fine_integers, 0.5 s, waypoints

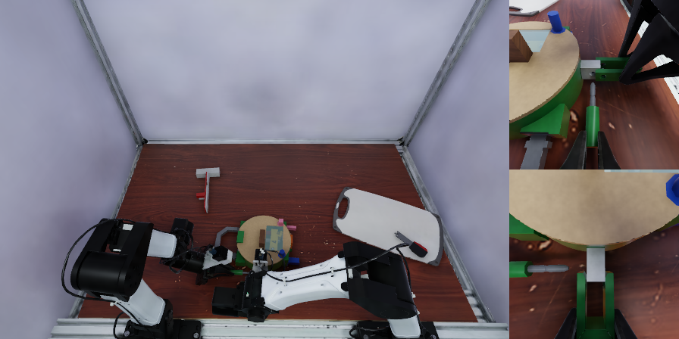R 116 50 34, 50 -4 -87, -8 -100 0, 28. L 167 139 32, -5 -87 -50, -100 6 0, 12. Camera -155 47 862, 66 2 -75, 1 -100 -2
11586,4990,3363,30105,-1121,8024,2754,16660,13902,3171,15259,-16204,8880,1203

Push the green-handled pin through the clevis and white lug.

11650,4943,3391,30165,-1117,8022,0,16681,13854,3264,15225,-16220,8888,0
